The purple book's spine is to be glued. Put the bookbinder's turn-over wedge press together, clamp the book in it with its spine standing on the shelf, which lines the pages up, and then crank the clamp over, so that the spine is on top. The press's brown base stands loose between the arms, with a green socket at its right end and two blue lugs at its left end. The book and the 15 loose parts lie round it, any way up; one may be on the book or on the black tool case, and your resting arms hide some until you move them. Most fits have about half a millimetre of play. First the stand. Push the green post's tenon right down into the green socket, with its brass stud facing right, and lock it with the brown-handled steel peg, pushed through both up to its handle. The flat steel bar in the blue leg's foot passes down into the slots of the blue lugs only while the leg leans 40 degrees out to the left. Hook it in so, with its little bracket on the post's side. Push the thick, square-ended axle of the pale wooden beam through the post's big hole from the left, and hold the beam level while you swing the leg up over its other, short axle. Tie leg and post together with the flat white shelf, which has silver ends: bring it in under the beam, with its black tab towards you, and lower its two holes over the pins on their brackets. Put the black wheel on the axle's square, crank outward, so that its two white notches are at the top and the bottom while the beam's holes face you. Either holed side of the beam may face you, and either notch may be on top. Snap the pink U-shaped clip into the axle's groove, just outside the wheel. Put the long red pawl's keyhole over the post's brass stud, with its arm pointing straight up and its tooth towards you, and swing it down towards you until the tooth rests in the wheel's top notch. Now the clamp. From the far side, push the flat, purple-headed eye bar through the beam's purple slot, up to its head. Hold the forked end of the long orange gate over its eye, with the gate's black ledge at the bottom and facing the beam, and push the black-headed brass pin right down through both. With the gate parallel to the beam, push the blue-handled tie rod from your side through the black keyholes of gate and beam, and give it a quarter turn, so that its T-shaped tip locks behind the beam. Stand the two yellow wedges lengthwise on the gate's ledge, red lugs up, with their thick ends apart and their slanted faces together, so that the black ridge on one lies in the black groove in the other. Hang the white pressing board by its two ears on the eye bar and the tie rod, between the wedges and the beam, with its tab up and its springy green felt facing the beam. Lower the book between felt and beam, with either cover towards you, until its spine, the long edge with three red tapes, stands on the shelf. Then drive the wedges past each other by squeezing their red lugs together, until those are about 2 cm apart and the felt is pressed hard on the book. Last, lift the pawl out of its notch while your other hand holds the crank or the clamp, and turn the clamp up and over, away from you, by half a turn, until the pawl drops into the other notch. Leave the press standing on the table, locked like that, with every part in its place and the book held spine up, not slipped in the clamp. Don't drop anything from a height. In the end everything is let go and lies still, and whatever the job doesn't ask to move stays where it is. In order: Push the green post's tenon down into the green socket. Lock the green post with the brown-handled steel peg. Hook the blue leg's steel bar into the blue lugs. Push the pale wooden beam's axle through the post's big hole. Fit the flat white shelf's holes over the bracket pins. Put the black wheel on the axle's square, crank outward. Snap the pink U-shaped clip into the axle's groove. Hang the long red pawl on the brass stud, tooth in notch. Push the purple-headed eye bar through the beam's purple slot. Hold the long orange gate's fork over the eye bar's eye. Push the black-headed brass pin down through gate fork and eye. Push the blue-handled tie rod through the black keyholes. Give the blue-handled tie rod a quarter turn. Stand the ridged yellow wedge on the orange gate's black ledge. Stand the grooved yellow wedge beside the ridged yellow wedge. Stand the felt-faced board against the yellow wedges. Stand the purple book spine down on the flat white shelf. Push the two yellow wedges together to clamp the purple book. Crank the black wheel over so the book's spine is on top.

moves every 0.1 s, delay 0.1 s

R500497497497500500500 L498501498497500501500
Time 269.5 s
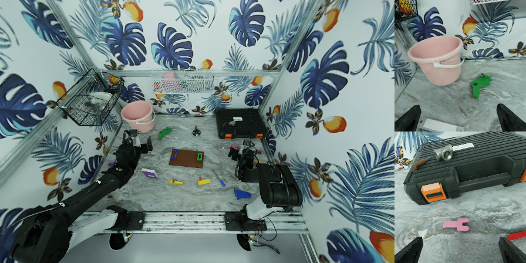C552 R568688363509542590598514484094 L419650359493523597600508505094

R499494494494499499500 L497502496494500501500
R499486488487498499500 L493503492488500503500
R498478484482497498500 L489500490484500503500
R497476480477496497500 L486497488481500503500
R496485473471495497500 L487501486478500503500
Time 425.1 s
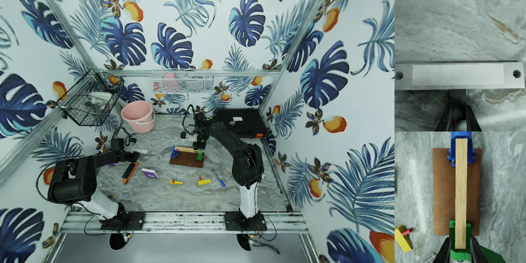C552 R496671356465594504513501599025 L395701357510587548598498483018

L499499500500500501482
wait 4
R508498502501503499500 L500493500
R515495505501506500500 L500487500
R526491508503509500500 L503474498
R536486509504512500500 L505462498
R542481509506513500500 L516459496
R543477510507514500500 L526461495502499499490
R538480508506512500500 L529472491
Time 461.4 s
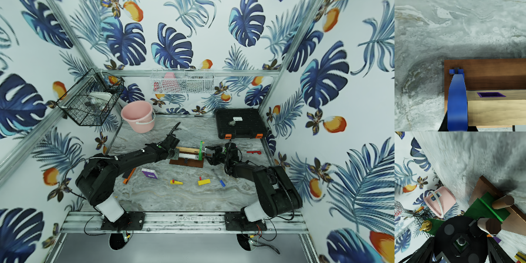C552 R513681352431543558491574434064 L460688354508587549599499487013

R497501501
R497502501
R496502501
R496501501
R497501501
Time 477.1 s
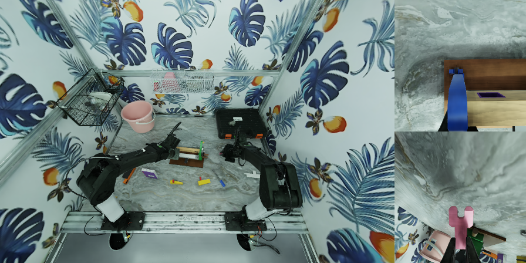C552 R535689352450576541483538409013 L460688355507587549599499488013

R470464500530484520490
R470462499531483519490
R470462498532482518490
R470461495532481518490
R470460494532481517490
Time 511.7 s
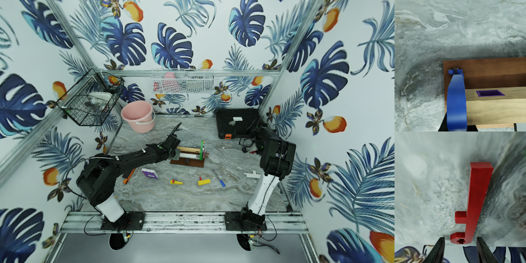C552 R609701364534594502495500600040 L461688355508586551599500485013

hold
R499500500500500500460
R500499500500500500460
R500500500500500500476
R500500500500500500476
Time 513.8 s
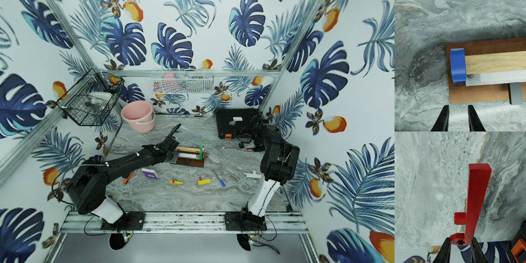C552 R594692364510599511498489599025 L459683346507588546598502482024

R463480504510504517490 L493483486504498497500
R458477506511504519490 L500480496504504497500
R455476508512504521490 L506478506504510496500
R463479507510503517490 L508480508504509496500
R459477507509503519490 L512479512504514495500
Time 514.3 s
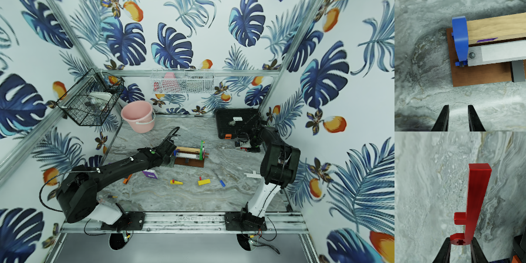C552 R581690363489598517505483598025 L456683339508591541597503474024

R455476508509503522490 L515477516503517495500
R462477507508503519490 L515476517504515494500
R457476506508502521490 L518476519504517494500
R454474507508502523490 L520480518503520495500
R461476506507502519490 L517482516503516495500
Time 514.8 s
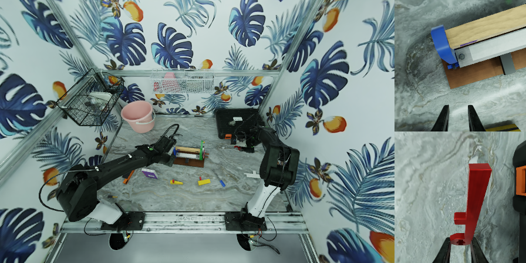C552 R568688363469592522511481597025 L458682341516592535590501456024

R457474506507502521490 L518481517504518495500
R454473507507502524490 L519481517504520494500
R461474506506501520490 L517480517505516494500
R457473506505500522490 L518480518505518493500
R454472506504500525490 L519480517505521493500
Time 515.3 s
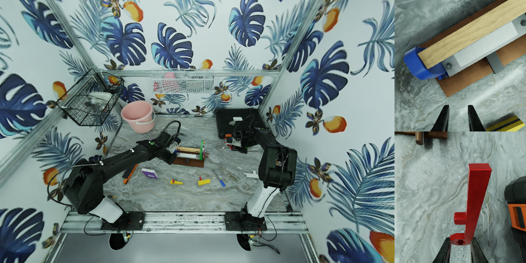C552 R556686364450583524516482597025 L461682343524593528579498438024

R462475505504500521490 L518480518505517493500
R458474504502499523490 L518480518506519492500
R455474504501499525490 L519480516506521491500
R462477503501499521490 L517480516506517492500
R457479502499498523490 L518480517507518491500
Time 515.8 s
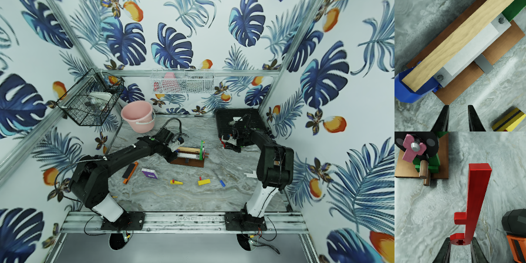C552 R542682365432569523519486597025 L465681346533592520563494422024

R455479502498497525490 L520480517508520490500
R463482502498498521490 L517480516507516491500
R459483501496496523490 L518480518508518490500
R457481501495496525490 L519479518509520489500
R465483502496496521490 L517479517508516489500
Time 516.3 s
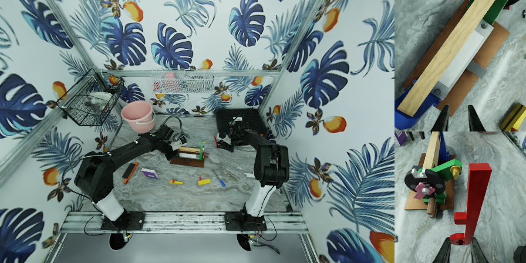C552 R529679365418553519518493598025 L469681348542590513544492411024

R464482501497496521490 L518479516509518488500
R464481502497496520490 L519479516510520487500
R471482502498497517490 L518479516509516488500
R472485502498498512490 L518479517510517488500
R476486503499499509490 L519478516511519487500
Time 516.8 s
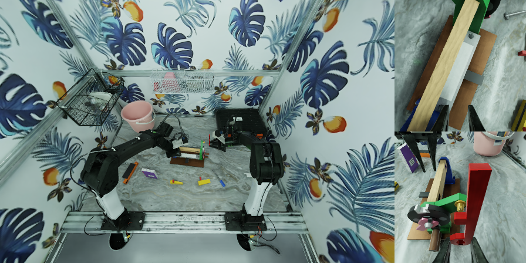C552 R518677365409539514515500599025 L472681350550586507525493404024

R482487503500499507490 L521477518513522484500
R487487502501499506490 L521478518514523483505
R493487502501499505490 L521478517514523482505
R495488501501499505490 L521477518515523482500
R495488500501499504490 L518477518513517485500
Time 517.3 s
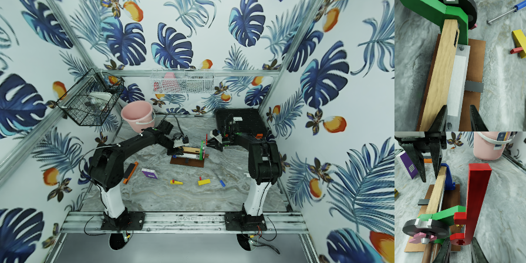C552 R515677366408538514516501599025 L476680352562579497499496400028

R495488500501499504490 L517480518513512488500
R496490500501499504490 L518482519513507489500
R496491499501499503490 L518484519512505490500
R497493499 L520486520512504491500
R498495499 L521488520512503491500
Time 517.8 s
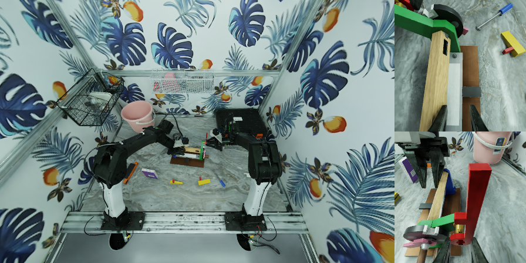C552 R514675366407534513515502599025 L478680351566575492490498401028

R500496499 L519488521512502492500
R500496499 L517487522512502493500
R500497499 L515487522511501493500
R500497500 L514487523511501493500
L514487523511501493500
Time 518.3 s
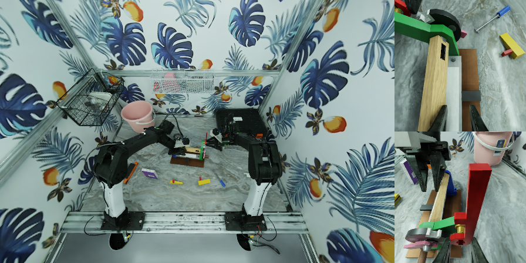C552 R513674366407533513515502599025 L480680351567574491488498401028

L513487523511501494500
L512487521511500494500
L510488519511500495500
L509488517510500495500
L508488516510500495500
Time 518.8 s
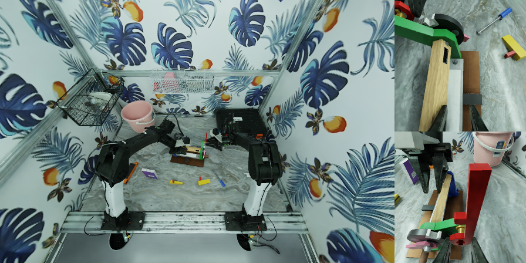C552 R514674366407533514515501599025 L481680353568573492487500401028

L507489516509500496500
L506489514508500496500
L505490512507500497500
L504491511506500497500
L504492509505500497500
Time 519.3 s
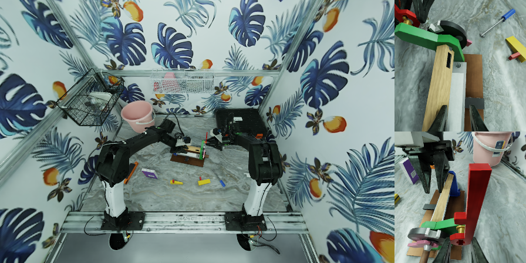C552 R514674367407533514515501599025 L482679355569572494487505401028

L503494507504500498500
L502496505503500499500
L500498502
L497503495
L491513483491499505500
